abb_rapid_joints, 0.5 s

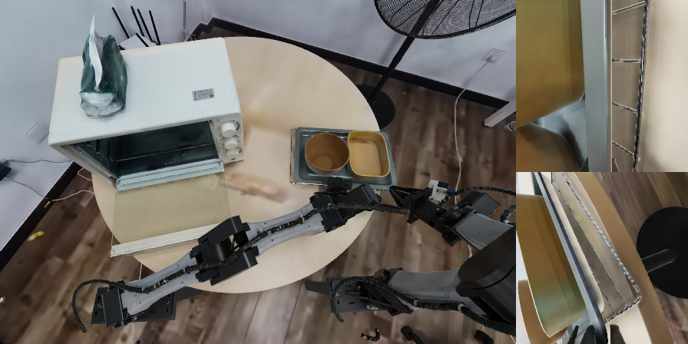R joints -51 92 34 -11 -55 23, 275 -433 47, 76 36 -54, -48 -25 -84, 11. L joints -70 158 135 -25 -33 46, 315 -276 27, 71 -35 -62, -64 5 -77, 10. Camera 51 -4 722, 40 -3 -91, -4 -100 1
T_ROB_R: MoveAbsJ [-51.3,92.1,33.6,-11.5,-55.1,22.8], vmax, fine, tool0;
T_ROB_R: g_MoveTo 11.5;
T_ROB_L: MoveAbsJ [-69.8,157.7,135.2,-24.7,-32.7,46.2], vmax, fine, tool0;
T_ROB_L: g_MoveTo 9.9;

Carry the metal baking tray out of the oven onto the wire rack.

T_ROB_R: MoveAbsJ [-49.4,94.9,31.6,-4.6,-56.0,23.9], vmax, fine, tool0;
T_ROB_R: g_MoveTo 6.5;
T_ROB_L: MoveAbsJ [-69.5,160.3,137.0,-24.8,-35.2,49.2], vmax, fine, tool0;
T_ROB_L: g_MoveTo 0.0;
